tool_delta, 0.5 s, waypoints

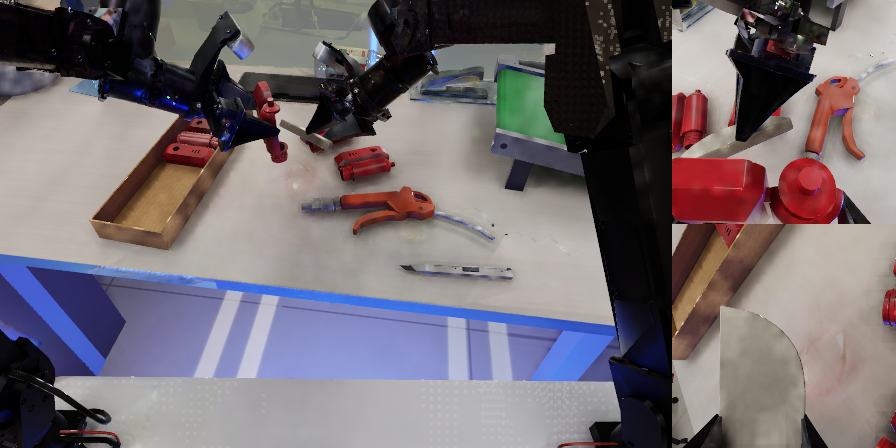R -32 398 564, -75 67 0, 56 63 53, 39. L -103 329 511, 79 53 31, 36 0 -93, 68. Camera 491, -2 73 69, 100 2 0

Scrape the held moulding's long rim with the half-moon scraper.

R512485498503506496461 L500500500500500500460
